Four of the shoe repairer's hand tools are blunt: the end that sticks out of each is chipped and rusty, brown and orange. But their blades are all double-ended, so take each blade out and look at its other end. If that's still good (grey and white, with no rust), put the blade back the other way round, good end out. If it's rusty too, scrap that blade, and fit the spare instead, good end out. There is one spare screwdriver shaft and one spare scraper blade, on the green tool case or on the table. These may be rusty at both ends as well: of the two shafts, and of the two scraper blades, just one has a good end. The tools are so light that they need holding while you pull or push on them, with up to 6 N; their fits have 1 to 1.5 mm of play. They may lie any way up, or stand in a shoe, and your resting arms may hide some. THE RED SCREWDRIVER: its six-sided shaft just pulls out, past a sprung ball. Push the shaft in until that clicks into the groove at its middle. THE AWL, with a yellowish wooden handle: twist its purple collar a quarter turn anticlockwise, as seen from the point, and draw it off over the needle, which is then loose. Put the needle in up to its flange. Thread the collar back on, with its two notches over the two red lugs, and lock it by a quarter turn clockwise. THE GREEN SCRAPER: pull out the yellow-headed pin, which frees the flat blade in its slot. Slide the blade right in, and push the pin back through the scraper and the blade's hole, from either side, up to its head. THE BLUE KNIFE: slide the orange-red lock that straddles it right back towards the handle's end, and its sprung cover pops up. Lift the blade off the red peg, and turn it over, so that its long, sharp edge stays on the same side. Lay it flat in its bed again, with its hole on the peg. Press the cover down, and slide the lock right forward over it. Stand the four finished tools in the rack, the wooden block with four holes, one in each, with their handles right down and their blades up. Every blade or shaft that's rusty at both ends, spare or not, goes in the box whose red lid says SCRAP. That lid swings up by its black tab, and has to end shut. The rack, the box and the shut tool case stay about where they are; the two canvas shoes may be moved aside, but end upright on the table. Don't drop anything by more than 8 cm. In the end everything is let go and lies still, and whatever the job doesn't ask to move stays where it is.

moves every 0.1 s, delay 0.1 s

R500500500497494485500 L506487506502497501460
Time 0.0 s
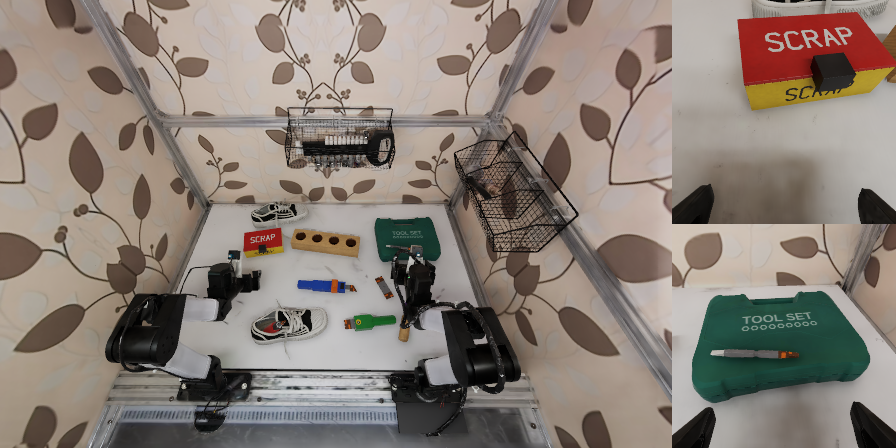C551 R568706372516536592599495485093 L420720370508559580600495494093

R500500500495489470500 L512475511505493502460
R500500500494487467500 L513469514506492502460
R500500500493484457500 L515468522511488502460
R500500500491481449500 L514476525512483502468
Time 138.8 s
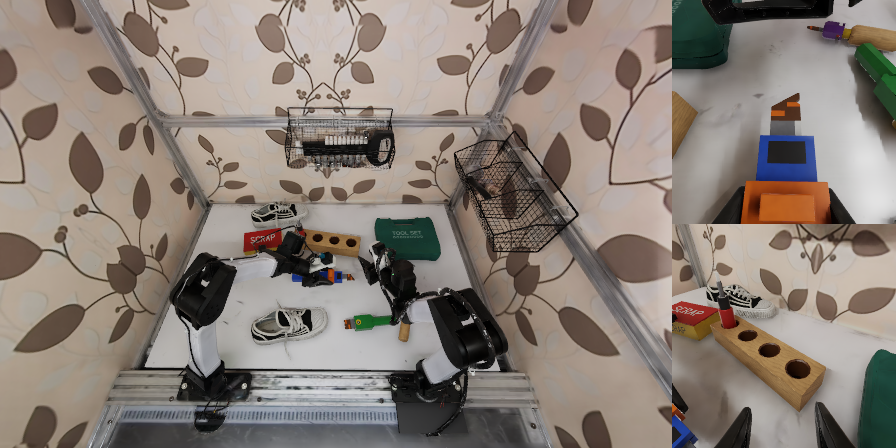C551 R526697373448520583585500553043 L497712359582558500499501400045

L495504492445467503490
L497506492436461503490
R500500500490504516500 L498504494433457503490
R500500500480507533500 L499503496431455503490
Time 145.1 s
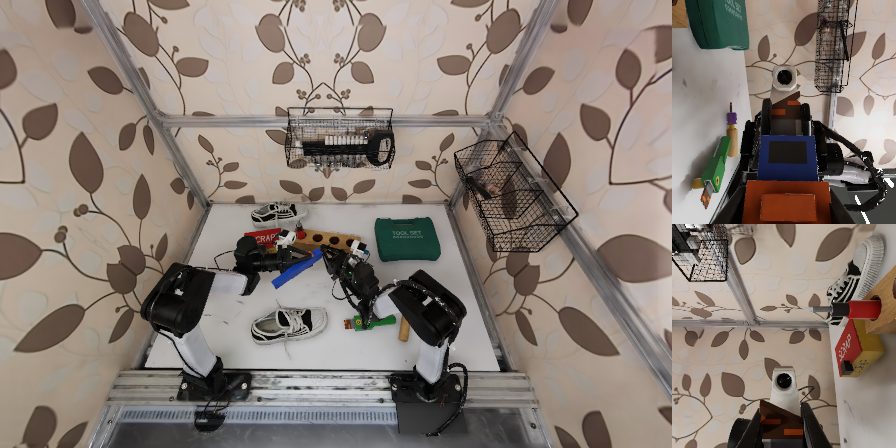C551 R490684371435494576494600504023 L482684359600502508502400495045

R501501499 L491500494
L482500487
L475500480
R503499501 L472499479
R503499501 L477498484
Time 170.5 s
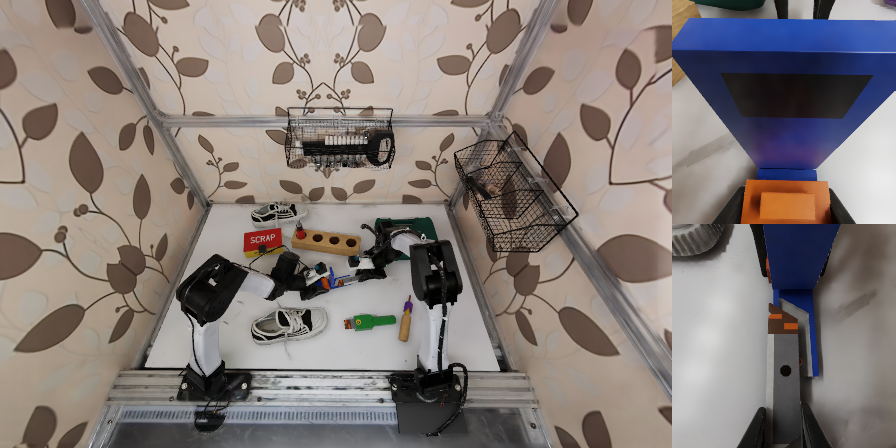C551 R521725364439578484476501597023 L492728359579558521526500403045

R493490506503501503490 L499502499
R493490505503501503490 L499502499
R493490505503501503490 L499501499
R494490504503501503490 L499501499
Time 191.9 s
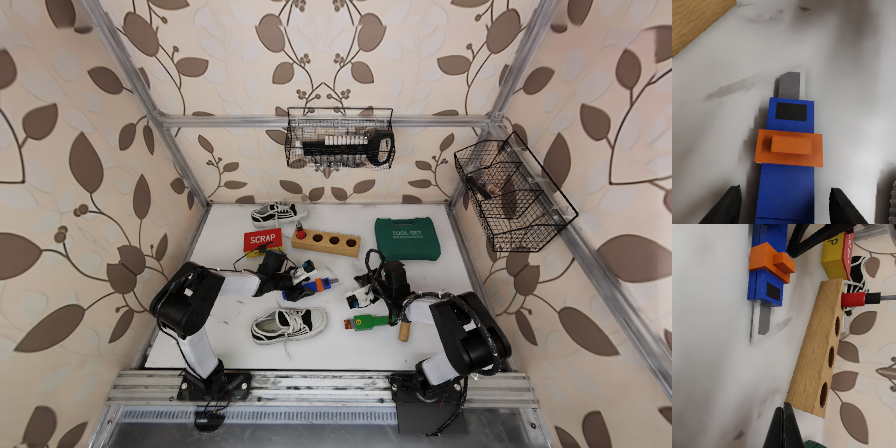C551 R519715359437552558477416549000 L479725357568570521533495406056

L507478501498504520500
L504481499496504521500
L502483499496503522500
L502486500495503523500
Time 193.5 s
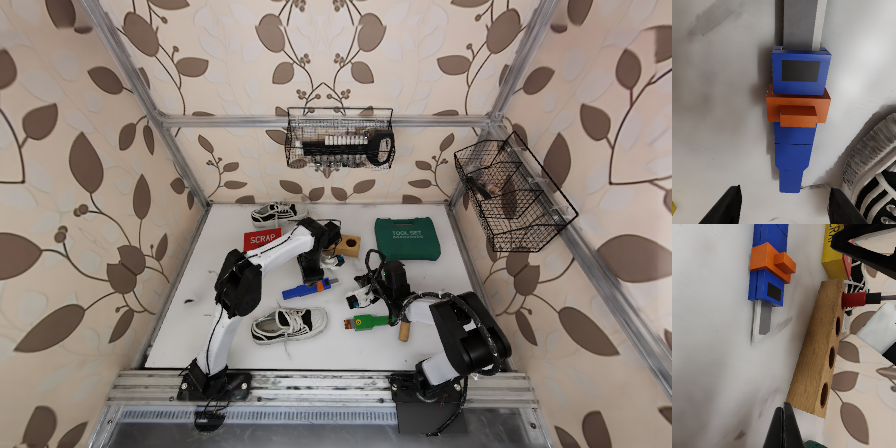C551 R519715359437552558477416549000 L477714357482598494530500405056

L510498501501500497500
L513499503502500496500
L512500503502500496500
L511501503501500496500
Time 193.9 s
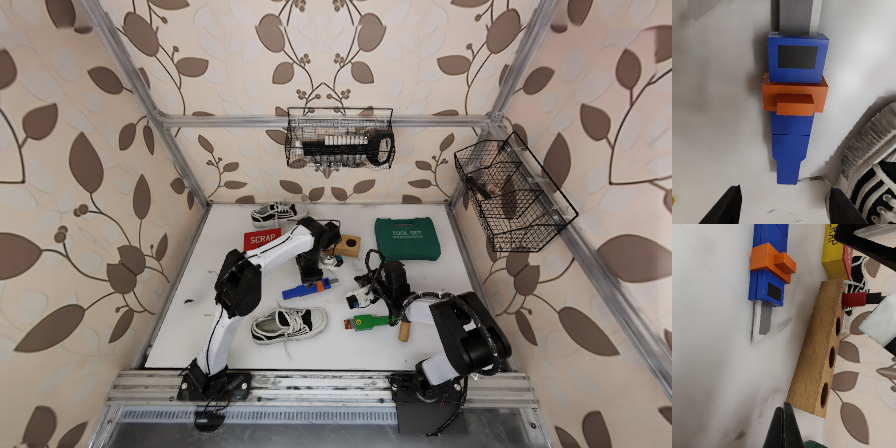C551 R519715359437552558477416549000 L476713357481598494531500405056

L508502502501500497500
L505502501
L503502500
L502501499
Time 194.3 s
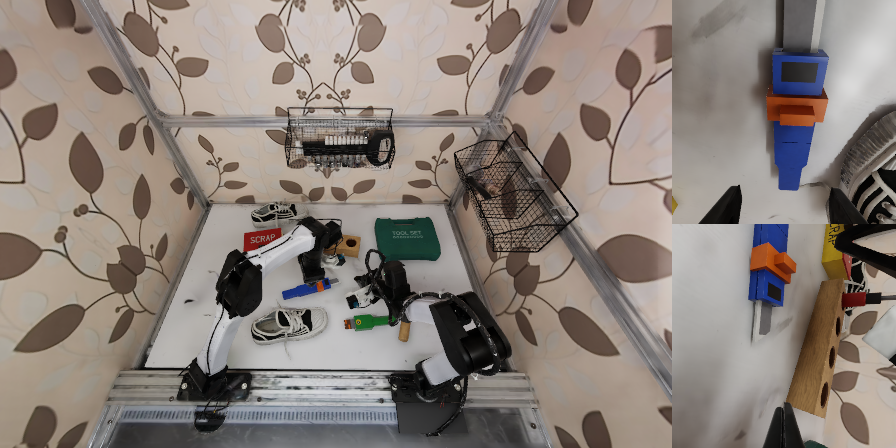C551 R519715359437552558477416549000 L478713358483598495531501405056

hold
hold
hold
hold
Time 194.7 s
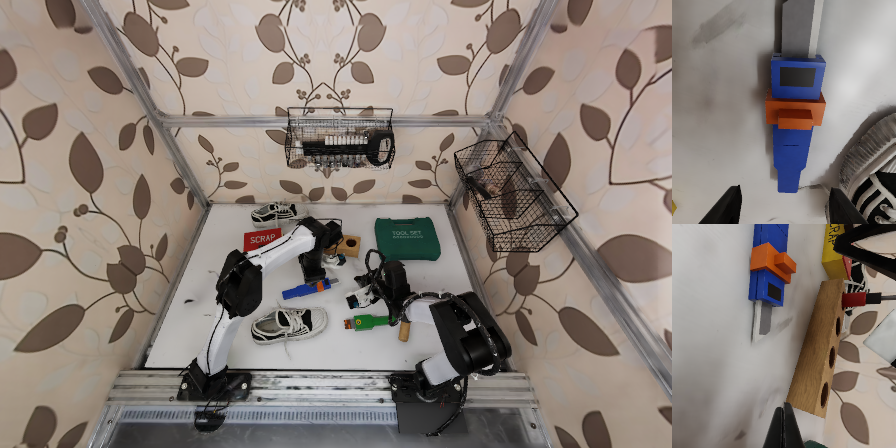C551 R519715359437552558477416549000 L479713358484599495531500405056

hold
L498515498499501501500
L498530496499502501500
L497539495499503501500
L499534498
L503526503502502498500
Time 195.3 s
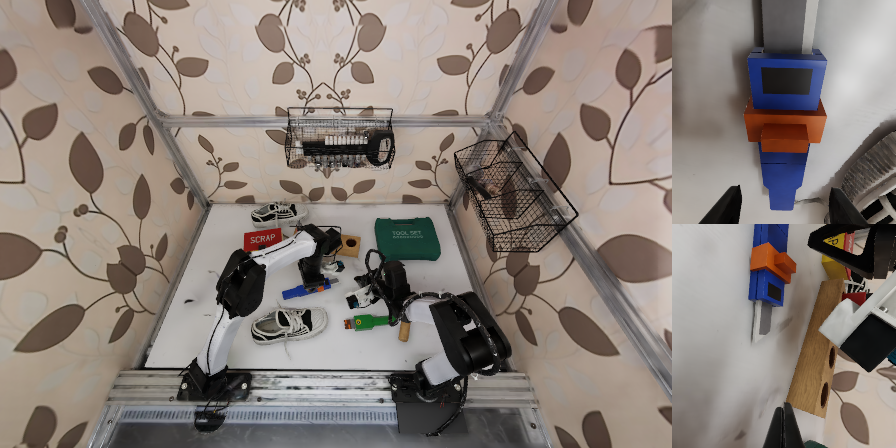C551 R519715359437552558477416549000 L477721355481598492530498405056

L503521505502502498500
L502521504502502498500
L500516503
L499510502
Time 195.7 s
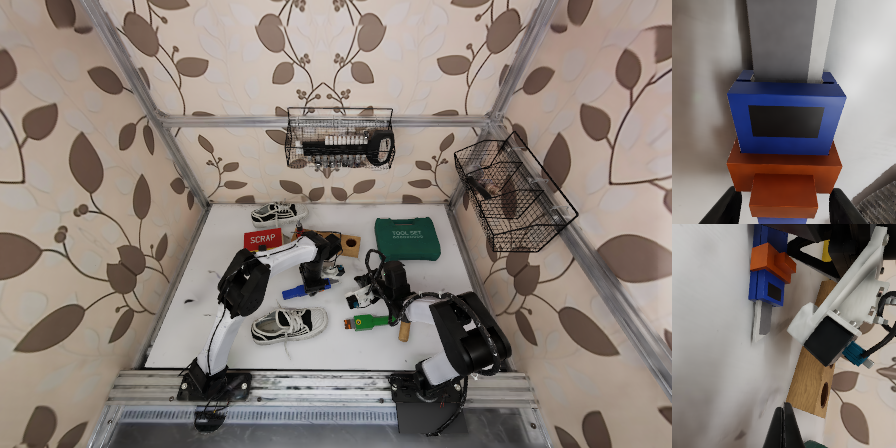C551 R519715359437552558477416549000 L478727356483598494530499405056

L500504503
L500501502
L498501501
L498501500
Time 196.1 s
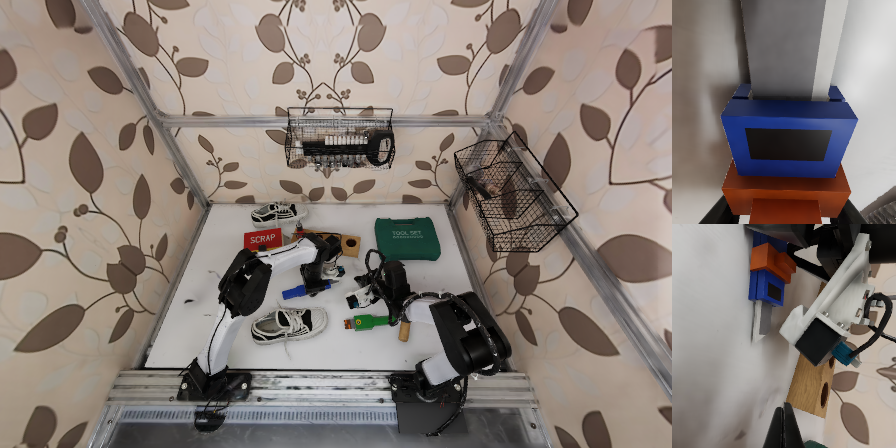C551 R519715359437552558477416549000 L478729356484599495530500404056

L498501500
hold
L499500500500500501460
L499500500500500501460
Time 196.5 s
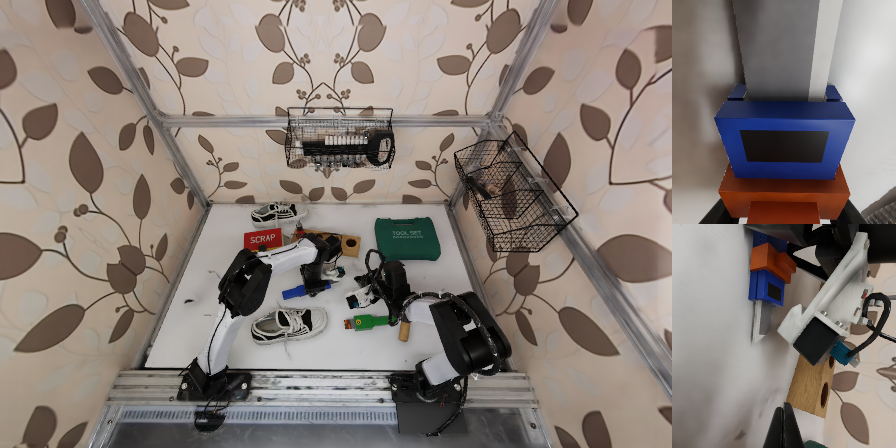C551 R519715359437552558477416549000 L478729356484599495528500404047

L499500500500500501463
L499500500500500501465
L499500500500500501465
L499500500500500501465
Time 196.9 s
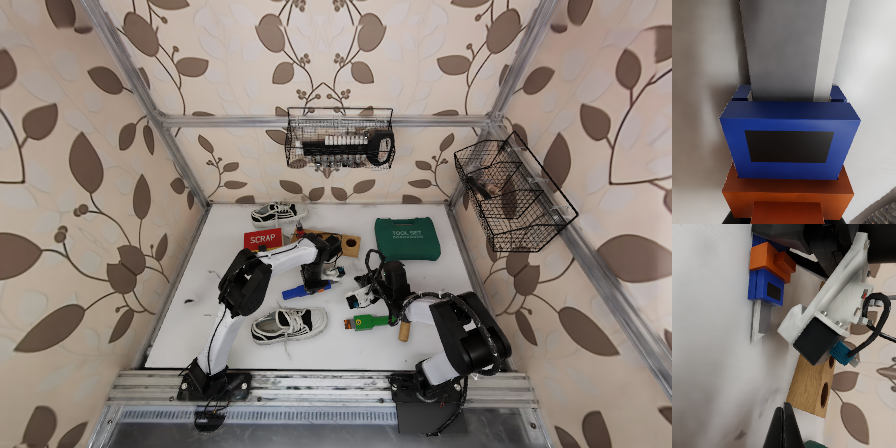C551 R519715359437552558477416549000 L478729356484599495528500404036

L499480500
L499460499
L499461500
L500469500
L498480498
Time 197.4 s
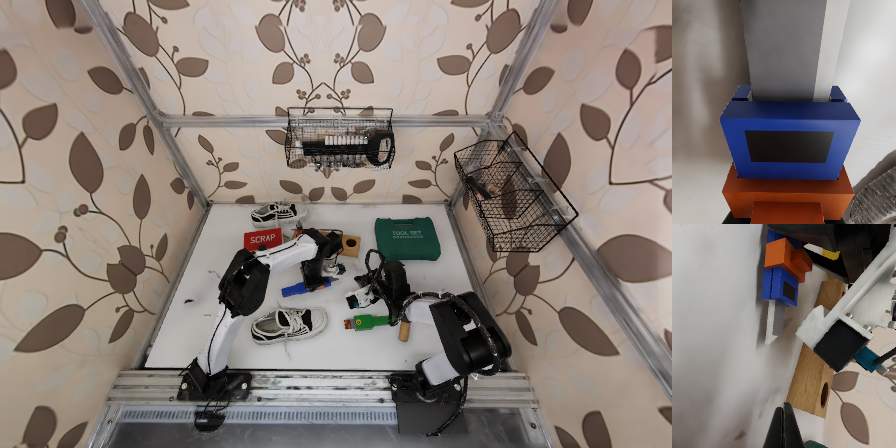C551 R519715359437552558477416549000 L478724356482598494528499404036

L499483498
L501483501
L502483502502500497490
L502484502503500497490
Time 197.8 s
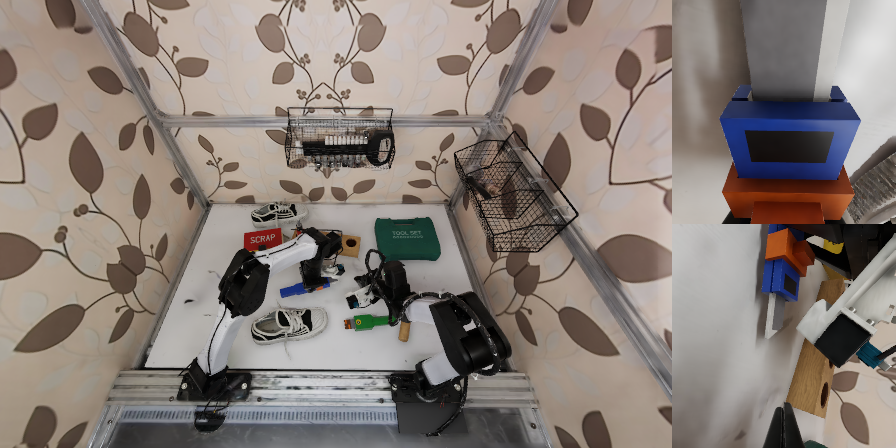C551 R519715359437552558477416549000 L477724355481598492528497404036

L503485503503500497490
L503487503503500497490
L502492503
L501499501
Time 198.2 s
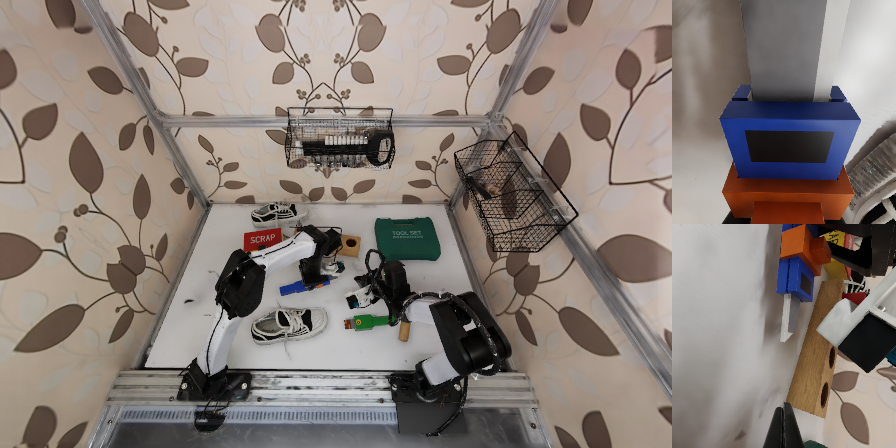C551 R519715359437552558477416549000 L477720356483598494528499404036

L500502500
L500503500
L500503500
L500503500
L500503500
L500503500
L500503500
L500502500
L500502500
R505493488495503498540 L500499504504497496490
R511486476489505495540 L500495508508494492490
R513483473488506494535 L501492508509494491490
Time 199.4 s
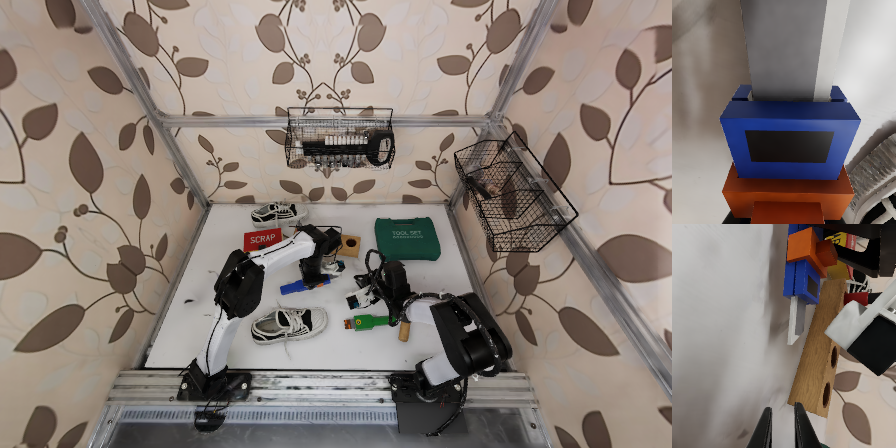C551 R519714358438553557476417551027 L478720356484599495528500404036

R513484468483507493511 L503484514513491486490
R512493463477508490506 L506480519516489483490
R511494459473510489500 L505481520518488480490
R511493457472511488500 L507480522519487479490
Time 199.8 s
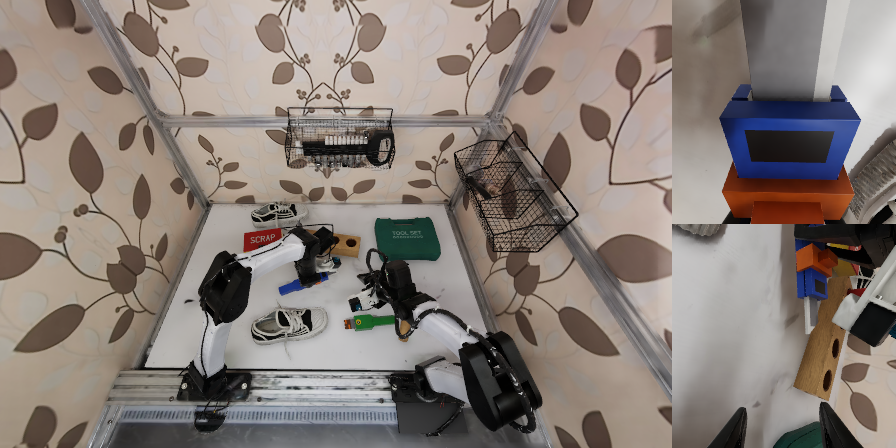C551 R522707350443563554475425561049 L476717357493600505535507406036

R510496457471512487500 L509481524520487478490
R510499457471513486500 L512479527520487478490
R508500459472513486500 L513479528520487477490
R506499461473514486500 L513477529521487476490
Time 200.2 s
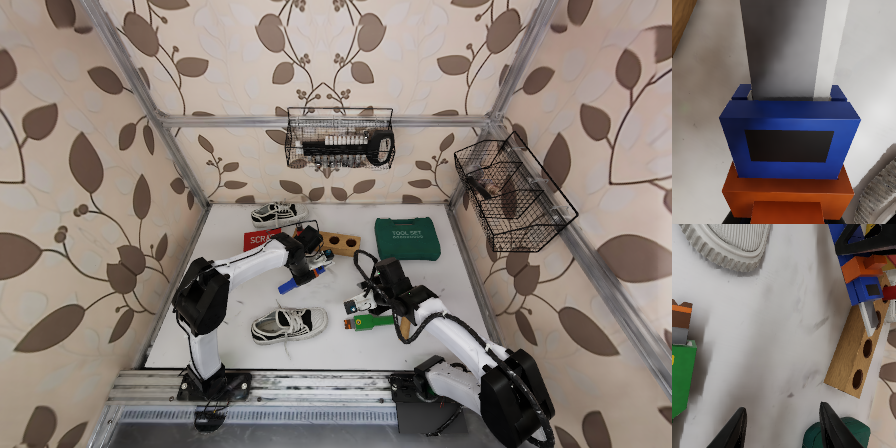C551 R522703339454579540473444578050 L475713361507598520546515413036

R503501464473514486500 L512476529522486476490
R501502466473514486500 L513473530522487476490
R498503468474514486500 L514470531523487475490
R494502470475514486500 L513468533524487475490
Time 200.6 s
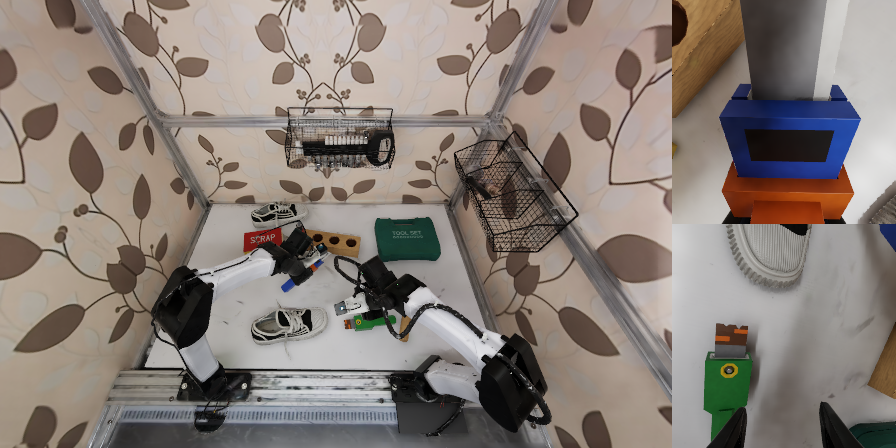C551 R519703330466591522475468592050 L474710364520591536559519421036

R488503473476513486500 L512467533524486475490
R484505476476513487500 L512465534525486474490
R491503482483510490500 L511462534526486474490
R499499486490508494500 L509460534527486474490
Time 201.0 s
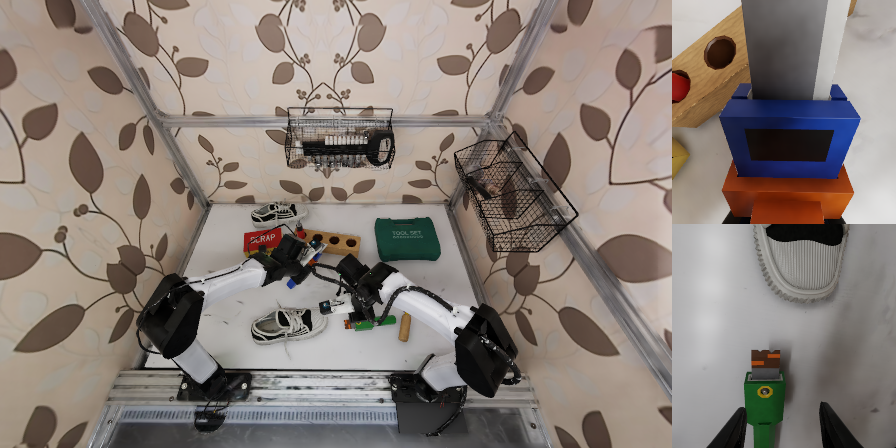C551 R513706325479598504482492598050 L475708368530580552570519431036

R504495488494505497500 L509456535527485474490
R503493491496503498500 L508453535528485473490
R502493492 L507451535528485473490
R501492493 L506450533529485472490
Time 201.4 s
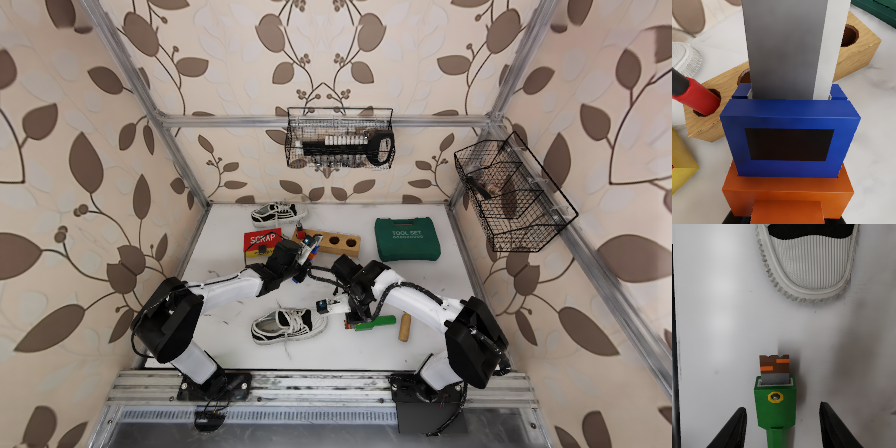C551 R513707323483598500487498599050 L476705373534565568580517443036

R500493495 L506453528524489477490
R500495496 L505455526523490478490
R500497498 L505459523521490480490
R500498499 L503465520520490481490
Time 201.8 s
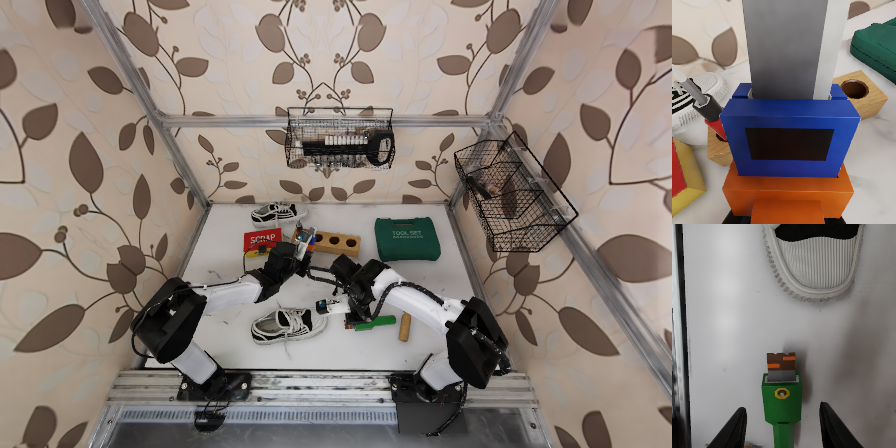C551 R513706322484599498487500599050 L476698378536548580588513453036

L503473516516492485490
L502476515515493485490
L502475514515493485490
L502474514516493484490
